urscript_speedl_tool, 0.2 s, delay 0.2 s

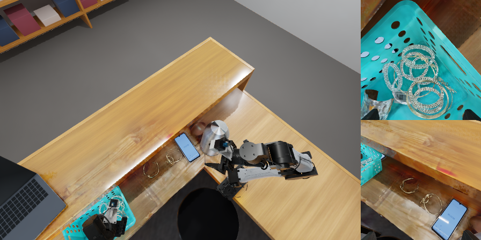R 115 706 208, -83 52 23, 27 1 96, 79. L -299 935 -6, -18 86 48, 97 24 -8, 80. Camera 1092, 0 89 45, 100 0 0

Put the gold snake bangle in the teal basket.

speedl(in_tool([0.000, 0.000, 0.000, 0.00, 0.00, 0.00]), a=5) # right
rq_move(41) # right
speedl(in_tool([0.053, 0.067, 0.014, 0.11, 0.04, -0.13]), a=5) # left
rq_move(51) # left
